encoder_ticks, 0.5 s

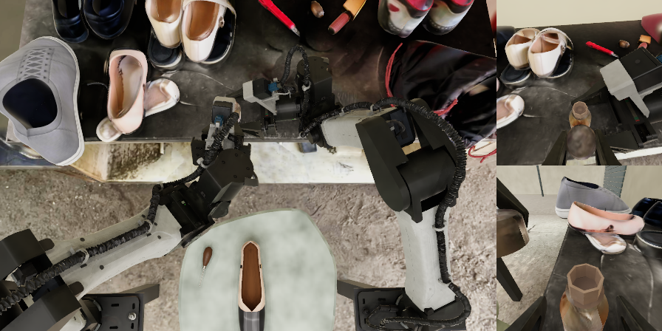R joints 23 140 74 43 -68 -22, 402 27 527, -3 99 -16, 100 4 1, 66. L joints -52 101 46 25 -40 -21, 354 34 603, 91 -13 -39, -14 -99 0, 26. Camera 110 4 1251, 24 -1 -97, -2 -100 1
2307,3646,2885,2539,1280,1793,66,1461,3202,2569,2335,1598,1813,26

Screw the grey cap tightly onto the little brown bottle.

2307,3649,2885,2539,1283,1797,28,1461,3202,2569,2335,1598,1813,15
